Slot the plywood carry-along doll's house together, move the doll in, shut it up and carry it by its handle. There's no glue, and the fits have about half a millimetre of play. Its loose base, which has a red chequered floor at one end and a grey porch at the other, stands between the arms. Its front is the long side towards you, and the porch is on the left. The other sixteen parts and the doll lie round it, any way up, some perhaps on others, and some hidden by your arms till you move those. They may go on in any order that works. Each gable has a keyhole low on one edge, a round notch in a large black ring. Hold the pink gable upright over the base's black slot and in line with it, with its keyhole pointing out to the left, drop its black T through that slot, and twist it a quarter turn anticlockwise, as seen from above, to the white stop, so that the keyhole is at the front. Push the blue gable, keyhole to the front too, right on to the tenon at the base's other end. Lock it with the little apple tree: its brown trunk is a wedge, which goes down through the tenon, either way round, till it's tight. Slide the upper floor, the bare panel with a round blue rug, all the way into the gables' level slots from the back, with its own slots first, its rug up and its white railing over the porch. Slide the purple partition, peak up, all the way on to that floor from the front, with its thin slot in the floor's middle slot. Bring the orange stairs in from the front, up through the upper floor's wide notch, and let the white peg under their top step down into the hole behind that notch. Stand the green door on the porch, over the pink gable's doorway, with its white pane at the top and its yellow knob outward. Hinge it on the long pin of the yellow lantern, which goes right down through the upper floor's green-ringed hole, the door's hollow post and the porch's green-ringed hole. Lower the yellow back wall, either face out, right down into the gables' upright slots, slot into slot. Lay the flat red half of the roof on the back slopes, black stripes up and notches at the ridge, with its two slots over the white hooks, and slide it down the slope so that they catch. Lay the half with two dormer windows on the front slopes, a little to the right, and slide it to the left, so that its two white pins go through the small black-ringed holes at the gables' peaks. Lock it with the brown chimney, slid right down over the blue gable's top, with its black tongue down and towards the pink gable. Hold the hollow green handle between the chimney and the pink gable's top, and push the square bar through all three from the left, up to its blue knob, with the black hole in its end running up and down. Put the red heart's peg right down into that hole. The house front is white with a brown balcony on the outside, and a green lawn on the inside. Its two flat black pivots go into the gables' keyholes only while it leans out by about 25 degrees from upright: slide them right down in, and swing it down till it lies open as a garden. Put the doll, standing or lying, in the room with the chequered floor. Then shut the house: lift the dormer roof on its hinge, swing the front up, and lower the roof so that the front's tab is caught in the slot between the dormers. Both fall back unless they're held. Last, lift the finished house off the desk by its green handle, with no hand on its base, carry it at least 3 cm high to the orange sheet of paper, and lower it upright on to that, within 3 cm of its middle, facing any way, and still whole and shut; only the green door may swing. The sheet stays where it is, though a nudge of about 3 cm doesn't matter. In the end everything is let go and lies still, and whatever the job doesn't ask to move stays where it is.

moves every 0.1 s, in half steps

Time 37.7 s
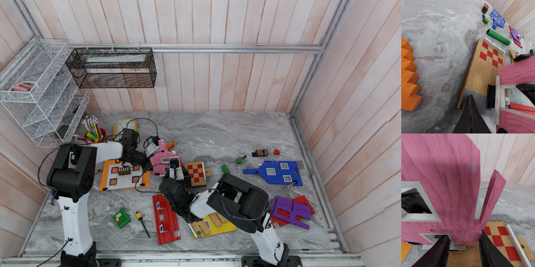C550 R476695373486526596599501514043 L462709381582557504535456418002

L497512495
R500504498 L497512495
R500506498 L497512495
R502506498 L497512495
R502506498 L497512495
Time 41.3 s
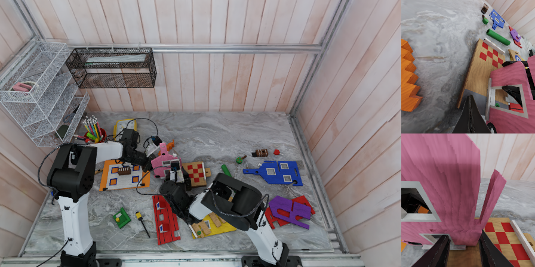C550 R476700373486527595599501514043 L462709381582557504535455418002

L495512495
R502504498 L497512495
R502504498 L497512495
L497512495
L495512495
L495512495
L497512495
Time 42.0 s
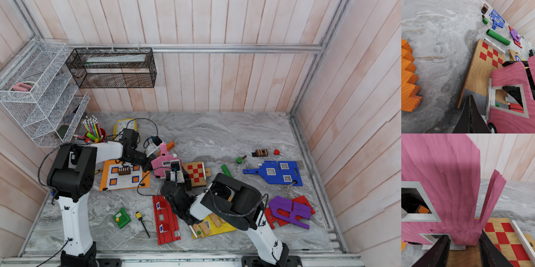C550 R476700372485526596599501515043 L462709381582557504535455418002

L497512495
L495512495
L495512495
L495512495
R496500501500492500490 L495512495
R491498504500486502490 L497512495
R489498504500480500490 L497512495
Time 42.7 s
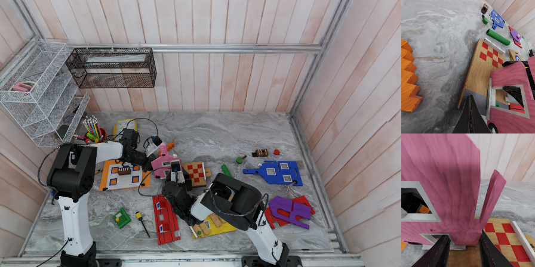C550 R476700372483525595598501517043 L462709381582557504535455418002

R489496504500478500490 L495512495
R489498504500478500490 L495512495
R489498504498478500490 L495512495
R493500505498480500490 L497512495
R499502506496484499490 L497512495
